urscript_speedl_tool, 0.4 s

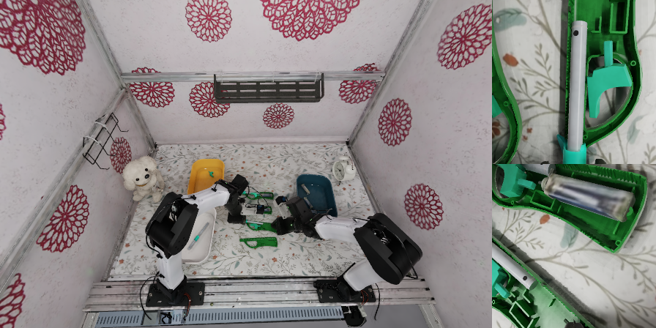R 120 865 372, -58 76 28, 79 47 39, 0. L -12 856 394, 30 95 -3, -9 0 -100, 27. Camera 880, 0 77 64, 100 0 0

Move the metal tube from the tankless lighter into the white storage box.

speedl(in_tool([0.000, 0.000, 0.000, 0.00, 0.00, 0.00]), a=5) # right
rq_move(255) # right
speedl(in_tool([0.002, 0.001, -0.006, 0.00, 0.00, 0.00]), a=5) # left
rq_move(179) # left
